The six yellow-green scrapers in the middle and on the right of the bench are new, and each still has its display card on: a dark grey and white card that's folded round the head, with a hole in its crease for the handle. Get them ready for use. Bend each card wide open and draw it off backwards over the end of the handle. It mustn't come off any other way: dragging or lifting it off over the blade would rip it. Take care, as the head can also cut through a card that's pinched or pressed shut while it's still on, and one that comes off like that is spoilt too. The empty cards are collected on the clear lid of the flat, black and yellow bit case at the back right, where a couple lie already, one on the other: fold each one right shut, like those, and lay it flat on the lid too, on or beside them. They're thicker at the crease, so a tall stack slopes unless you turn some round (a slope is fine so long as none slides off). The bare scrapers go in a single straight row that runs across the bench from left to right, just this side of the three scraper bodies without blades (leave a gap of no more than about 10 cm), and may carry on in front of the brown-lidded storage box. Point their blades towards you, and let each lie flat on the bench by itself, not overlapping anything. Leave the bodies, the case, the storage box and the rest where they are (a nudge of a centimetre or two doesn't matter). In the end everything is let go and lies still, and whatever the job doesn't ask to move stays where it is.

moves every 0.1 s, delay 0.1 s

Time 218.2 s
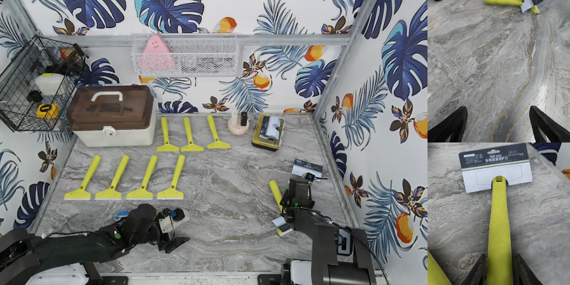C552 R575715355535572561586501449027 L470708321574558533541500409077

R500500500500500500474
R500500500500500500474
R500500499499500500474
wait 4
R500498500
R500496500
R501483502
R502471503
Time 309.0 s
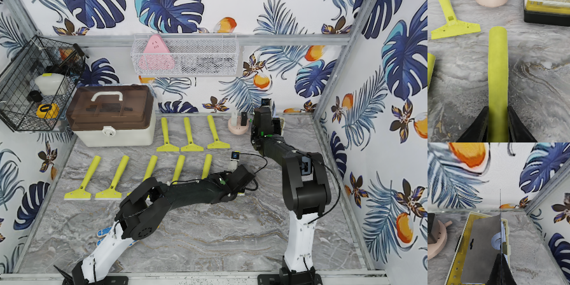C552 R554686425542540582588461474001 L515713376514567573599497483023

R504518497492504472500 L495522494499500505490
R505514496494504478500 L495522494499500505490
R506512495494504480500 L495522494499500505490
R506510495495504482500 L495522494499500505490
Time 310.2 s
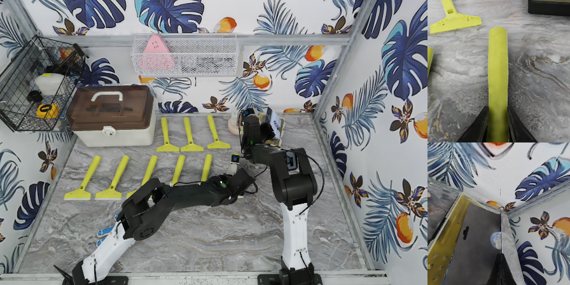C552 R554692426556528578563425482001 L514716375512567573599501484023

R503508495499504498500 L499508497
R503508495499504498500 L499508497
R503508495499504498500 L499507498
R503508495499504498500 L499507497
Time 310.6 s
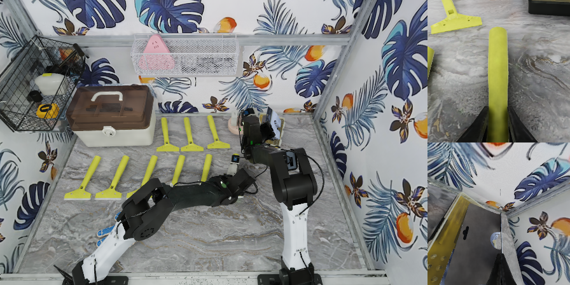C552 R554692426556528578563424482001 L514716375511567574599501484023

R502508495499504498500 L499507497
R503508495499504498500 L499507497
R502507495500503499500 L499507497
R501506496 L499507497
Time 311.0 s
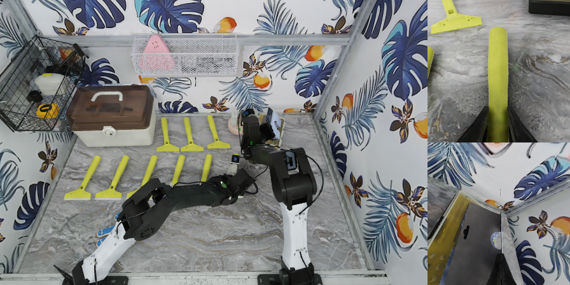C552 R554692425557528577562424481001 L514717375511567574599501484023

R501506496 L499507498
R501506496 L499506498
R501506496 L499506497
R501506496 L499506498
R501506496 L499506498
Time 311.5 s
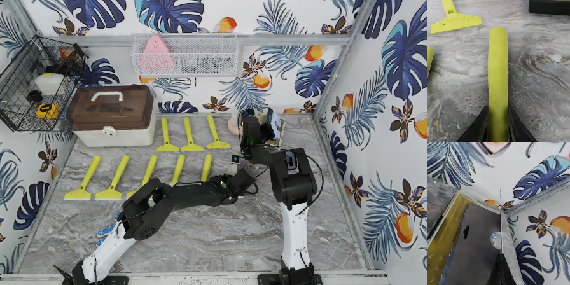C552 R554693425558527577562424480001 L514717375511567573599502484023

R501505497 L499506497
R501505498 L499506497
R500504499 L499506498
R501504499 L499506498
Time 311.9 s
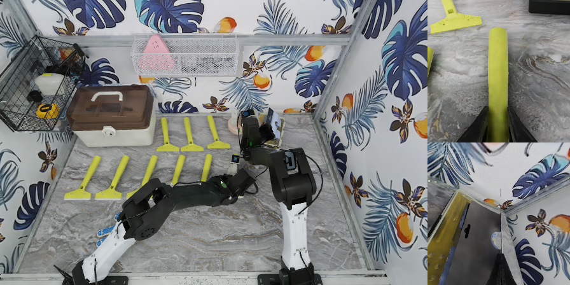C552 R554693425559526577561424480001 L514717375511567573599502484023

R500504499 L499506498
R500504499 L499505497
R500504499 L499505498
R500504499 L499505498
R501501499498500500540 L499505498499501501540
R501498498499500500540 L499505498499501501540
R502491498499500501532 L499504498499501500540
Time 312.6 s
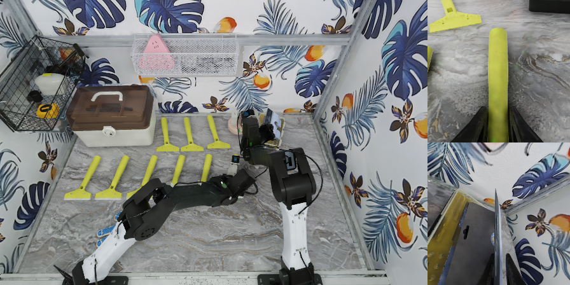C552 R555693425559526576561423480027 L513717375511567574599502484045

R503484499499500501507 L499503497498501500518
R501481503500501507500 L499498495498501501513
R498477508502502513500 L499492494498501501505
R494477514503502521500 L495482488
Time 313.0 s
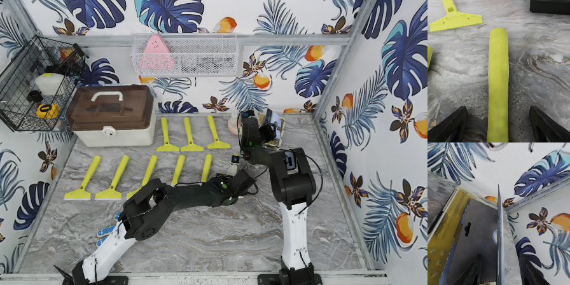C552 R555694425559531575563424481046 L514717375511567574599501485077

R490478518505502526500 L493471483
R489483517505502528500 L483464474
R489493514503502527500 L474459469
R492502510500502523500 L475457474
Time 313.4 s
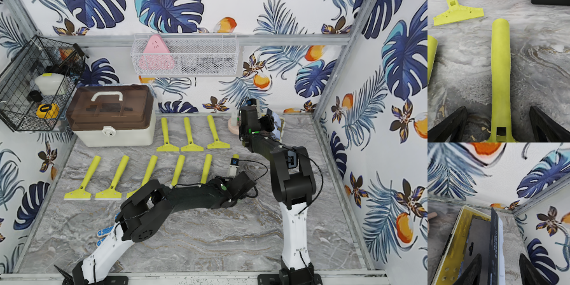C552 R550686430553538576578443475046 L509717368508570571598505483077

R493509507499502522500 L476452479503500496500
R494509505499502522500 L477450480504500494500
R496505504500502521500 L476449480505499493500
R496501505501502521500 L477445480505499492500
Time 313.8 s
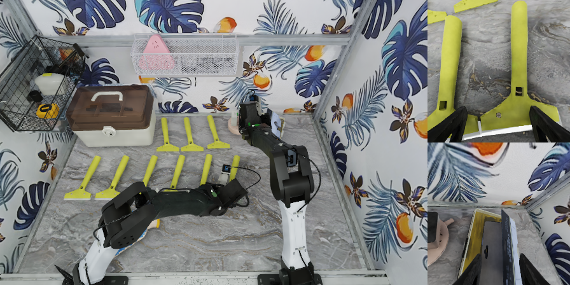C552 R548690432546549574587458473046 L500712358507573568598508482077

R495499505502502521500 L478443480506499492500
R494499505502502522500 L474445478506498493500
R496499504501501517500 L481453486506498493500
R495502504502501520500 L482457489506497494500
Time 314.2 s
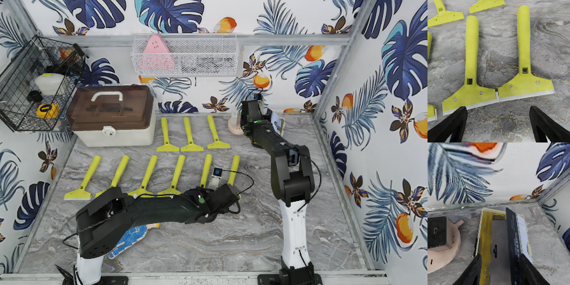C552 R546691433540555573591472471046 L495705351509572569598506481077

R495505504502502523500 L481460491506497495500
R495510504502502524500 L483466494505497496500
R495513504502501522500 L489467498505498495500
R496515503501500516500 L494470503506498495500
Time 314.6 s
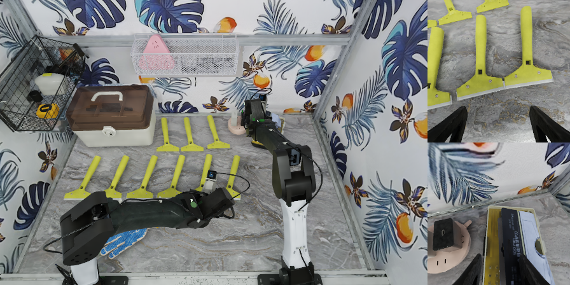C552 R545694433530561573594492468046 L491700346510572569598505481077

R497518501501500510500 L495473504506498495500
R497519501500499506500 L495473504506498495500
R499518501500499504500 L496472505506498495500
R500505502501499504500 L496471505506498495500
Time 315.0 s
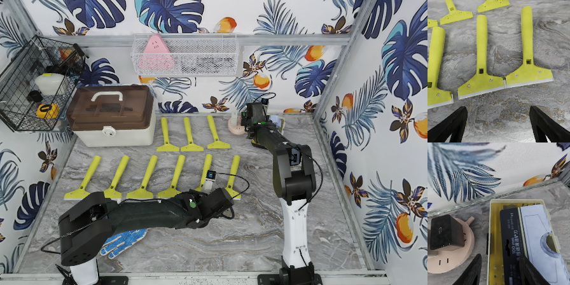C552 R545698433527563573594497467046 L490701346509572568598505481077

R500497501501499503500 L496471505506498495500
R499484499499499503500 L497471505506498495500
R499472497 L497471505506498494500
R497459490 L497471505506498494500
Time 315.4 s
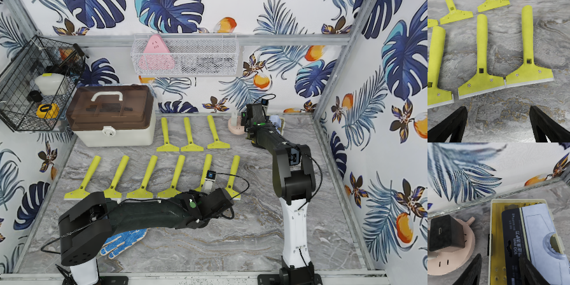C552 R545699433527563573594498467046 L490701346509573568598506481077

R495448485 L497470505506498494500
R496444485503499503500 L497471505506498494500
R492436482505499503500 L497471505506498494500
R490439480506499502500 L497470505506498494500
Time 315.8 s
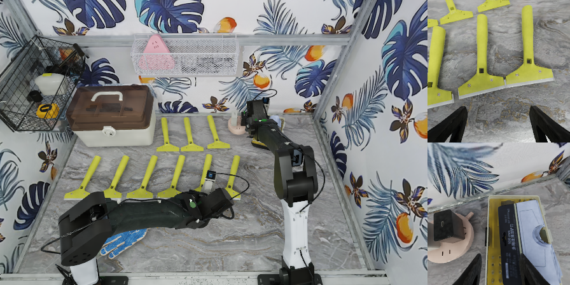C552 R545694430527566570594497467046 L490701346509573568598506481077

R490448477504499502500 L497471505506498494500
R493459477 L497470505506498494500
R497467479 L497470505506498494500
R501473484 L497471505506498494500
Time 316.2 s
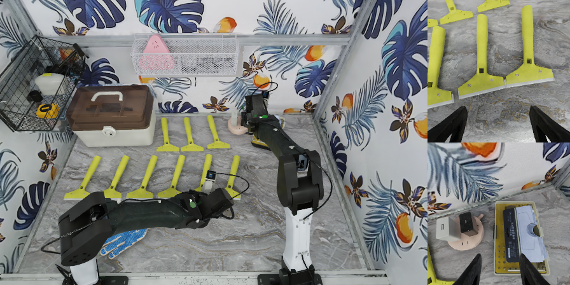C552 R541683425524564573595500469046 L490701346509573568598506481077

R501474485 L497471505506498494500
R501472486 L497471505506498494500
R500471486 L497471505506498494500
R499469487503501501500 L497470505506498494500
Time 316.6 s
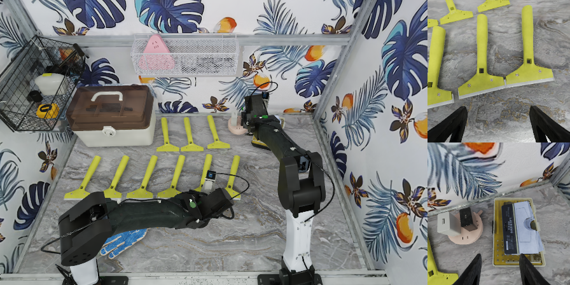C552 R540682422525565572595499468046 L490701346509572568598506481077

R500469487504501501500 L498473505506498495500
R500470487503501501500 L499480504505498496500
R501471488503501500500 L499487503503499497500
R502473490503501500500 L500489503502499498500
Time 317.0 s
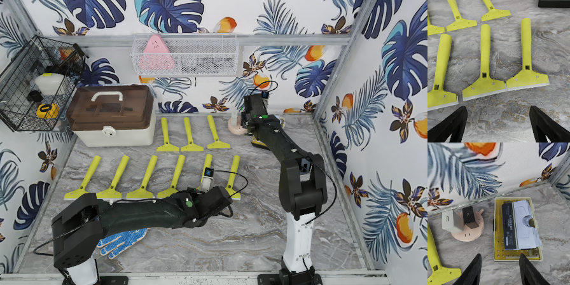C552 R540680420525565572595499468046 L489696347510570571598504482077

R502474492503501500500 L500490502502499498500
R503475493504501501500 L500490502502499498500
R502475493504501501500 L500489503502499498500
R502475494504501501500 L500489503502499498500
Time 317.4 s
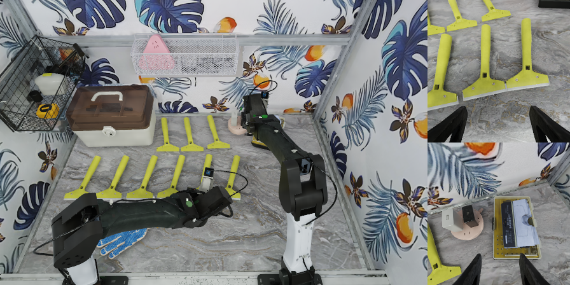C552 R540679419525566571595498468046 L489696347510570571598504483077

R502475494504501501500 L500489502502499498500
R502474494504500501500 L500489503502499498500
R502474494504500501500 L500489503502499498500
R502475494504500501500 L501489503503500498500
R502475494504500501500 L501489503503500497500
R502475494504500501500 L501489503503500497500
R502475495504500501500 L501489503502499497500
R502475495504500501500 L501489503502499497500
R502477496504500501500 L501489503503500497500
R501482496 L501489503503500498500
R501486497 L501488503503500498500
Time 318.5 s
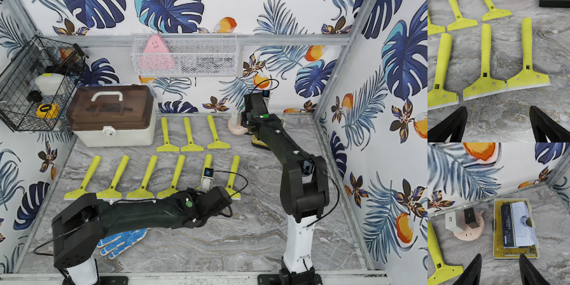C552 R540677419525564572595499468046 L489696347510570571598504483077

R501486497 L501488503502500498500
R501486497 L501488503502500497500
R502486497 L501488503502500497500
R501486497 L501489503502500497500
R501486497 L501489503502500497500
R502486497 L501488503502500497500
R501486497 L501488503502500497500
R501486497 L501488503502500497500
R501486497 L501488503502500498500
R501486497 L508492508502500498500
R501486497 L515496514
R501487497 L526501523500500498500
R501489498 L534509528
R501495499 L535516531498500500500
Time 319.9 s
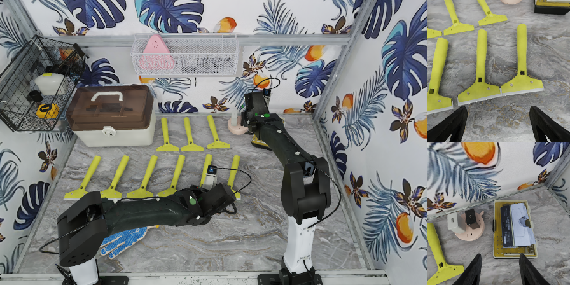C552 R540673418525563574595501468046 L495696351511569572599502484077

L534519530496501501500
L535518529496502500500
L535518529495502501500
L522515519496502501500
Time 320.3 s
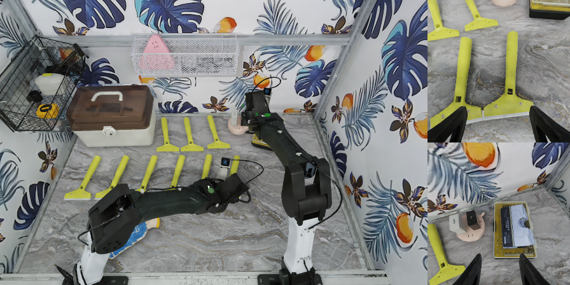C552 R540673418525563574595501468046 L505700360510570571599501485077

L520520518496502502500
L518523518496502503500
L520521519497502502500
L514527516497502502500
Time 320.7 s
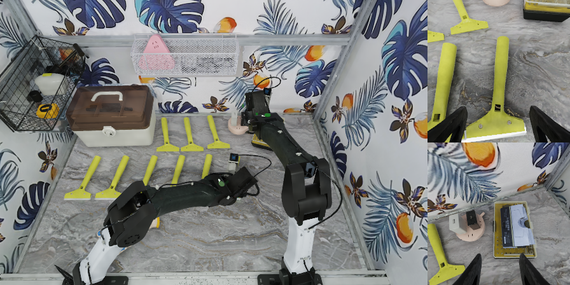C552 R540673418525563574595501468046 L513705367511571570599500485077

L508527512497502502500
L508523511498502501500
L508521510
L507518509
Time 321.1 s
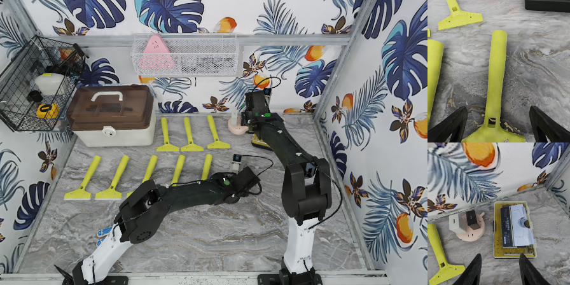C552 R540673418525563574595501468046 L514711369509573568599503484077

L507515508
L507514508
L506513507
L505514507
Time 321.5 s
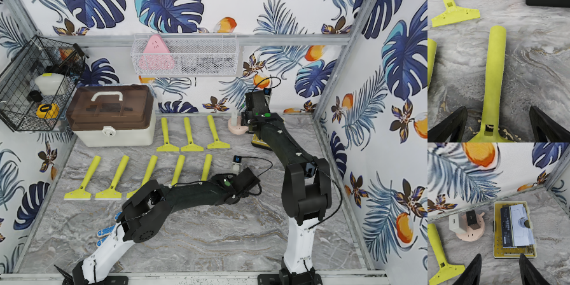C552 R540673418525563574595501468046 L514714370509572568599503484077

L505515507
L505516508
L504514508
L504510508
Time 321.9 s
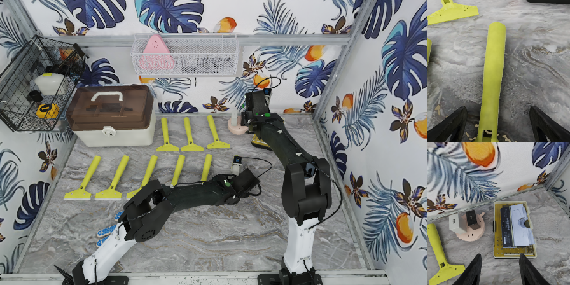C552 R540673418525563574595501468046 L514717371509572568599503484077

L505506507
L505505506
L506505506
L505506505
L505506505
L505506505
L505506505
L505506505
L505506505
L505506505
L505506505
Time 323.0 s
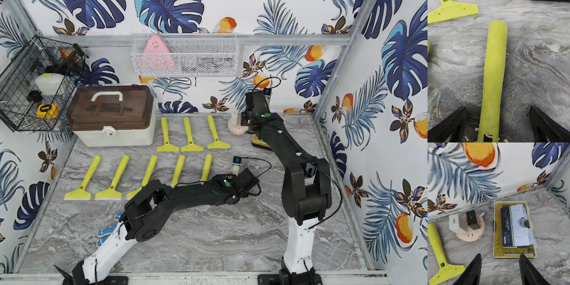C552 R540673418525563574595501468046 L514717371509572568599503484077

L504506504
L502504503
L501504501
L501504501
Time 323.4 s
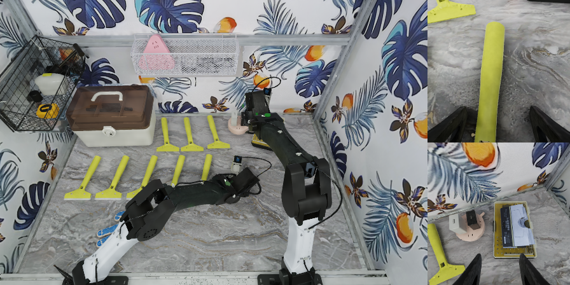C552 R540673418525563574595501468046 L515717372510572568599502483077

L501504501
L501504501
L501504501
L501504501
L500504501
L500504500
L499503500
L499503500
